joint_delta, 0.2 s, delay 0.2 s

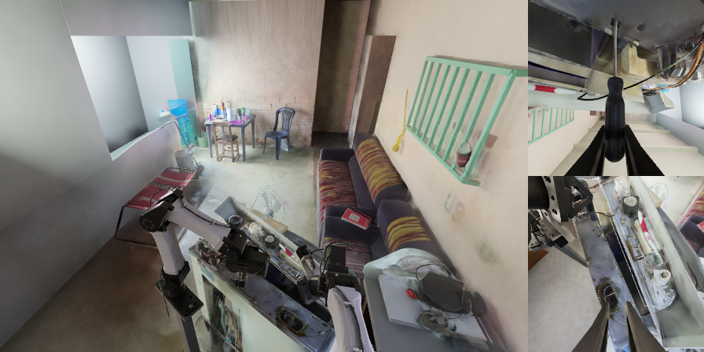R joints 31 69 55 -39 -24 -29, 229 -84 176, 23 63 -74, 93 -37 -3, 22. L joints -62 86 57 -62 -57 88, 243 167 151, 74 41 -53, -49 87 0, 24. Camera -233 -323 855, 66 57 -49, 66 -75 0

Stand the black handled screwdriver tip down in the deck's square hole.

R500500500500500500501 L500542428630501497476
